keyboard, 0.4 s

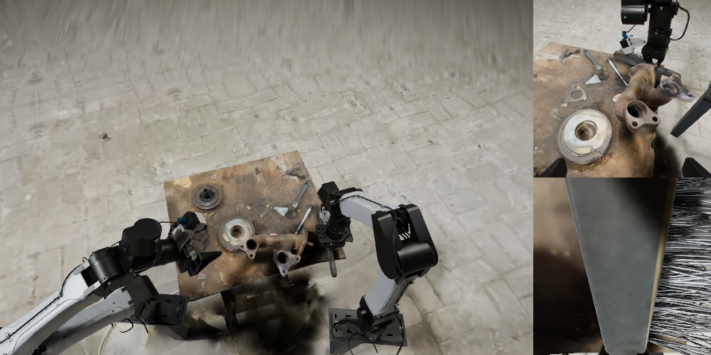R 217 962 400, -3 99 -14, 99 5 9, 13. L -132 761 332, 79 44 43, 50 -6 -86, 86. Camera 977, 1 82 57, 100 -2 0

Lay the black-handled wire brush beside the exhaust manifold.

R> w1 z19
